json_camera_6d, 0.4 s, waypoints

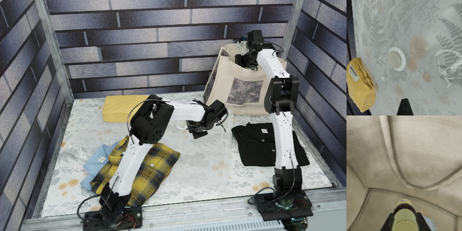R 325 -249 1306, -17 6 98, 98 -13 17, 26. L 76 52 1181, -27 12 96, 33 94 -3, 0. Camera 874, 0 -77 -64
{"right": {"position": [0.325, -0.249, 1.306], "rotation": [-0.139, -0.990, 0.035, 0.976, -0.131, 0.173], "gripper": 0.026}, "left": {"position": [0.076, 0.052, 1.181], "rotation": [0.907, -0.304, 0.293, 0.327, 0.945, -0.031], "gripper": 0.000}}

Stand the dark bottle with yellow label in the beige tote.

{"right": {"position": [0.318, -0.216, 1.341], "rotation": [-0.138, -0.981, 0.138, 0.982, -0.118, 0.144], "gripper": 0.000}, "left": {"position": [0.065, 0.060, 1.186], "rotation": [0.897, -0.272, 0.348, 0.290, 0.957, -0.001], "gripper": 0.000}}
